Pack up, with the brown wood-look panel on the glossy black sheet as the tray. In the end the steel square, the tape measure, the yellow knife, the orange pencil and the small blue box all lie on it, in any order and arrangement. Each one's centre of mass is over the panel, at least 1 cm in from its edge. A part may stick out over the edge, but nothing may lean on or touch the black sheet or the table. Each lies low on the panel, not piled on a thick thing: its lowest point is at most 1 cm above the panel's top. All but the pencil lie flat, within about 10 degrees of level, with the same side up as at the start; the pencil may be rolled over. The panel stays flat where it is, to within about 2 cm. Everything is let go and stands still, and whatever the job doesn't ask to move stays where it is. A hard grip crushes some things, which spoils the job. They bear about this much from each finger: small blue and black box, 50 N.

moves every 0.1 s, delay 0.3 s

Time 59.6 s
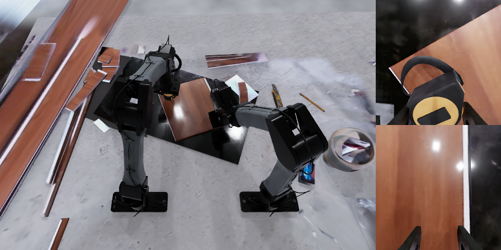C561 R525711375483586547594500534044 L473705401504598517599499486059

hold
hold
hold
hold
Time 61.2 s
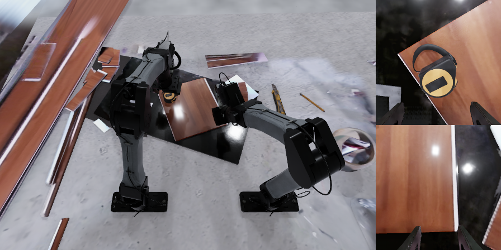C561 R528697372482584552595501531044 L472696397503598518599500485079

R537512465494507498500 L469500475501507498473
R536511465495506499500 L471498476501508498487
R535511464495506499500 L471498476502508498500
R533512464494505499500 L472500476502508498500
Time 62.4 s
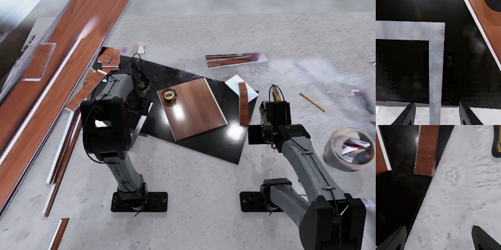C561 R565695346500589546600499502077 L445701374502599512597501474053

R522513466495497502500 L498493500504503497500
R521513467495497502500 L500493501504502497500
R519513469495496502500 L500493501503501497500
R519513470495495503500 L500493501503501497500
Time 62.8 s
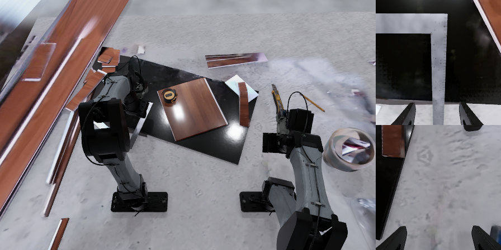C561 R577696337504591541600499492077 L443701372503599512596501472053

R519512470496495503500 L500492501503501497500
R519510472497494503500 L501494501503501498500
R520508475498494502500 L501496501
R510504486500492501500
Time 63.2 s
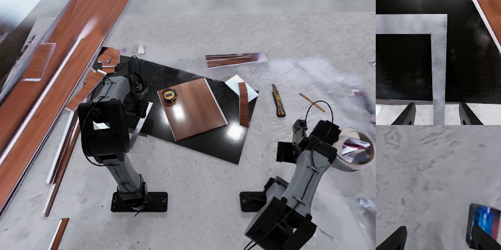C561 R589698326507593536598499483077 L443701372503599513596500471053

R510501490501492501500
R511500490501494501500
R513500489501496501500
R507500493501495501500
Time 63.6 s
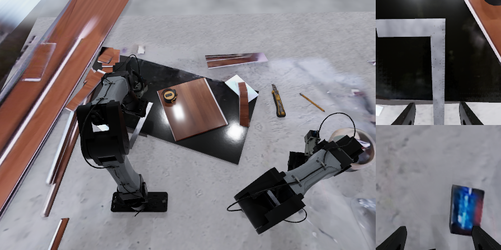C561 R596700317507595531598500480077 L443699373505599515596500470053

R506500495502496501500
R505500496502497501500
R505500496502497501500
R503499499502497501500
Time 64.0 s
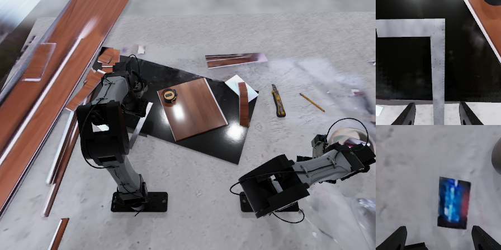C561 R601701313506596529598500479077 L443699373505599515596499470053

R502499500502497501500
R503500500502497501500
R502500500502498501500
R502500499502498500500
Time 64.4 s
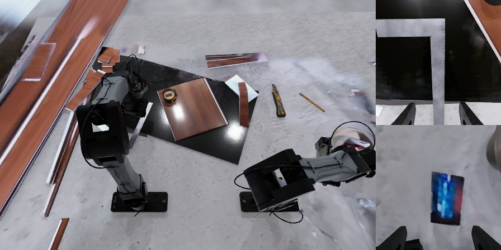C561 R604701311505596528598501478077 L443699373505599515596499470053

R503499498
R503500499502498500500
R502500501503498500500
R500500502503498500500
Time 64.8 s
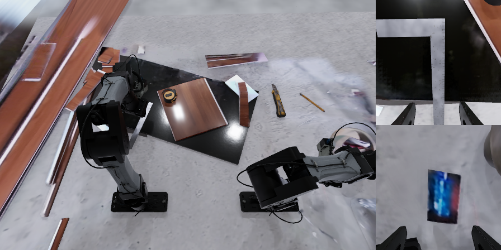C561 R605701310505596527597501478077 L443699373505599515596499470053

R499499503503497500500
R498499504503497500500
R498499504503497500500
R499499503502498501500
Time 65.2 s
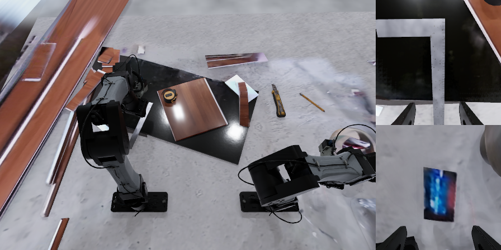C561 R606701309505596527597501477077 L443699373505599515596499470053

R499500503
R499500502
hold
hold
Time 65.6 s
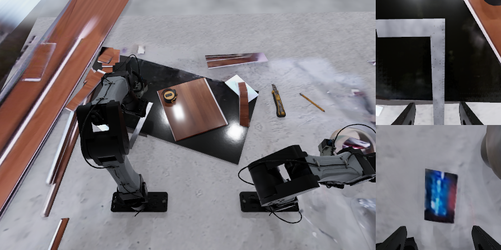C561 R606701310505596529598501479077 L443699373505599515596499470053

hold
hold
R501509504
R504518507500499500500
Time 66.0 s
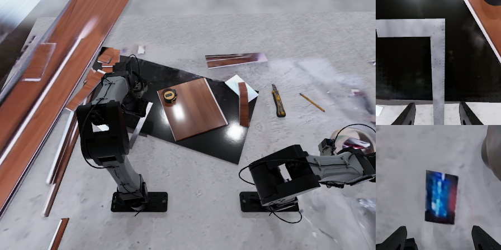C561 R606701310504596529598502480077 L443699373505599515596499470053

R503525508500498501500
R494530506499499504500
R490528505499500505500
R490522503499501505500
R490520501499502505500
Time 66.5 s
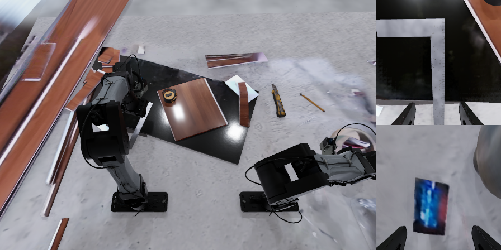C561 R610705312508595531598498482077 L443699373505599515596499470053

R490518501499502504500
R489516500499502504500
R489515500499502504500
R490516500499502504500
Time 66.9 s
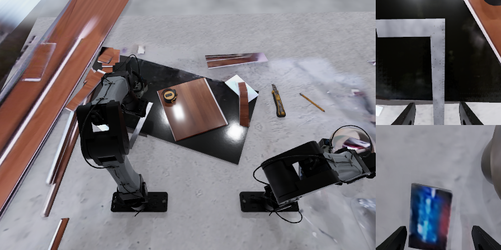C561 R610709314506595531599499484077 L443699373505599515596499470053

R490517500498501504500
R490517500498501504500
R490514499498502504500
R489512498498502504500
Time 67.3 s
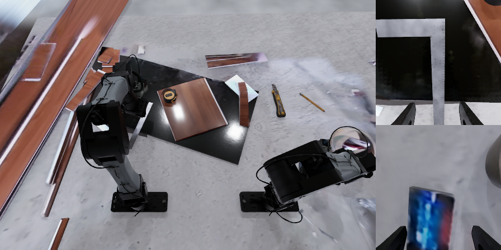C561 R610712315506595531599499484077 L443699373505599515596499470053

R490510497498502503500
R490510496498502503500
R490509496498502503500
R491509496498502503500
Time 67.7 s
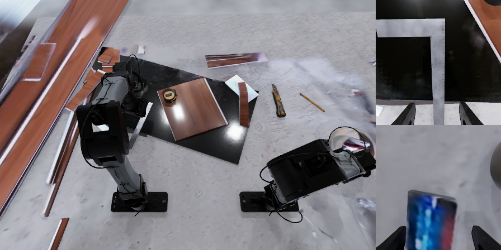C561 R610713316506595531599499484077 L443699373505599515596499470053

R493506497499501502500
R496504498
R498502498
hold
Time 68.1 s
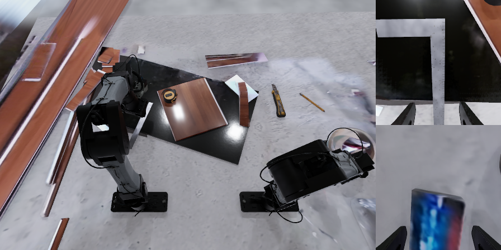C561 R608715315504595530599501483077 L443699373505599515596499470053

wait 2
R501500500500500500495
R501500500500500500495
R501500500500500500490
R501500500500500500490
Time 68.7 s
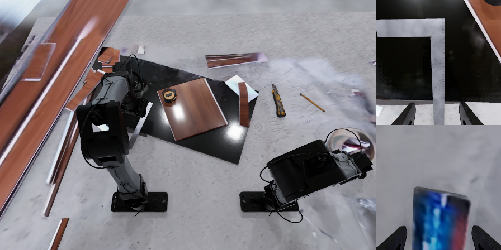C561 R607716315503595530598502483077 L443699373505599515596499470053

R501500500500500500490
R500500500500500500490
R500500500500500500490
R500500500500500500490
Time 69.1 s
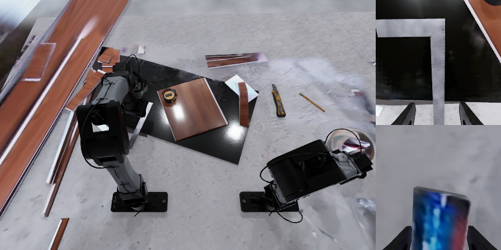C561 R607716315503595530598502483063 L443699373505599515596499470053

R500500500500500500490
R500500500500500500490
R500500500500500500495
R500500500500500500495
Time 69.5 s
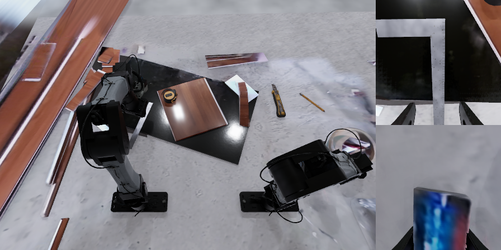C561 R607716315503595530598502483052 L443699373505599515596499470053

R504488501501500496495
R509477502502500491505
R501466506502498492500
R493460510502496494500
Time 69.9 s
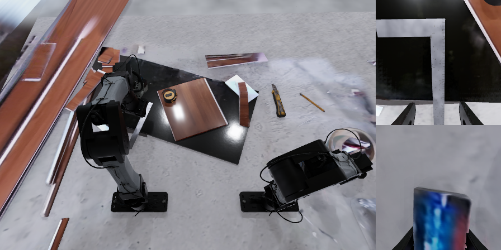C561 R608716315504595530598502483051 L443699373505599515596499470053

R495463512502496495500
R491471518502496495500
R483478523502496497500
R476483527502497498500
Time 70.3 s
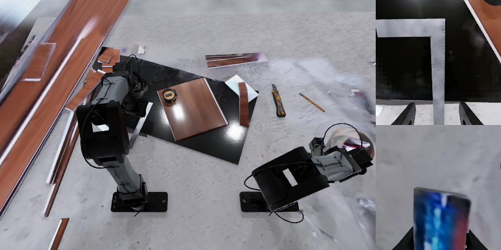C561 R604708315505595530599499486051 L443699373505599515596500470053

R475486527502499498500
R473490526501500499500
R471493524500501501500
R470495524499502501500
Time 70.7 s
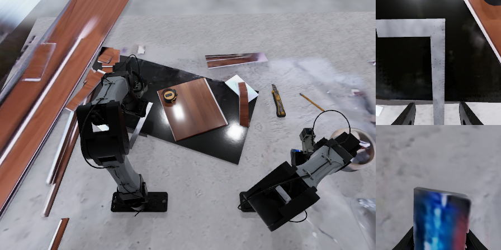C561 R596703323505595532600496497051 L443699373505599515596500470053

R471496524500503501500
R473495526501503500500
R473495526501503500500
R473494527500503500500
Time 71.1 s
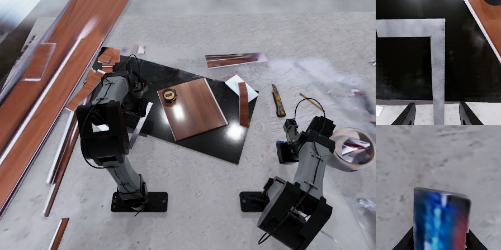C561 R584702331501595531600497506051 L443699373505599515596500470053

R474491530501503500500
R474488533503502499500
R473487534504502499500
R472488534503501500500
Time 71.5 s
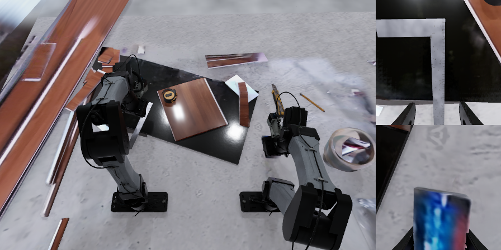C561 R572704337499596528599498511051 L443699373505599515596500470053

R472488534503501500500
R471488535504500500500
R469488535504499500500
R469489535503499500500
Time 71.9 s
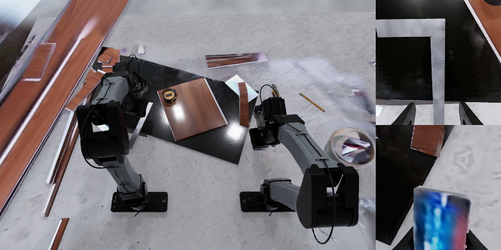C561 R562703346497596526599498516051 L443699373505599515596500470053

R468489535503498500500
R468488536504498500500
R467488536504497501500
R466489536504497501500
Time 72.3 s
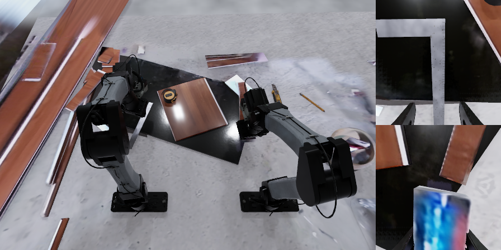C561 R551703354496597525598499521051 L443699373505599515596500470053

R466490535504497501500
R465492535504496501500 L500510501
R467493534503496501500 L500519502
R477493526503498500500 L500518500
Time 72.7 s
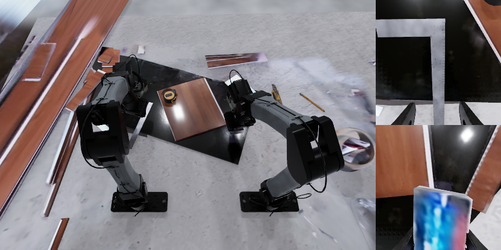C561 R540703363494597525597499526051 L443699373505599515596500470053

R481498522503498501500 L500523499497500500500
R482501520503498501500 L500523501
R482503521503498501500 L500525500
R485501517503498501500 L501520498497499499500
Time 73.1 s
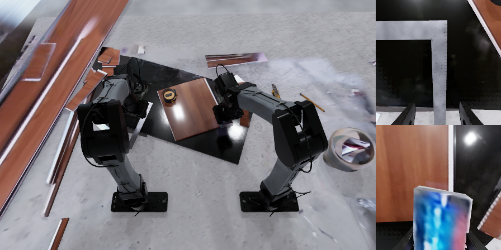C561 R531704370492597524595500531051 L443703374505598517596500470053

R489500514503499501500 L501516498
R492501512503499501500 L501513499
R493501511503499501500 L501512499
R494501509 L501512498
